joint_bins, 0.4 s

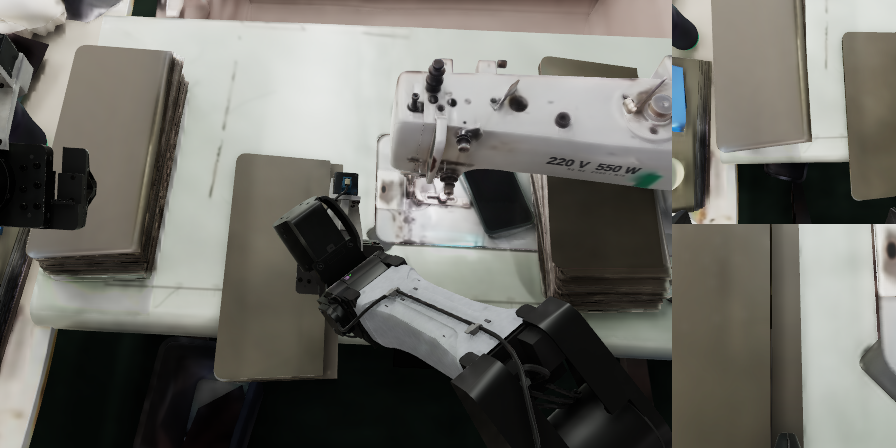R joints 42 104 54 -11 18 37, 336 5 34, 56 10 -83, 2 -99 -10, 0. L joints 13 77 98 -84 6 12, 274 274 311, 46 1 -89, -1 -100 -1, 95. Camera 15 -14 822, 42 2 -91, 6 -100 0

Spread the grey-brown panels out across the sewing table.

128 132 125 135 128 128 0 128 128 128 128 128 128 255
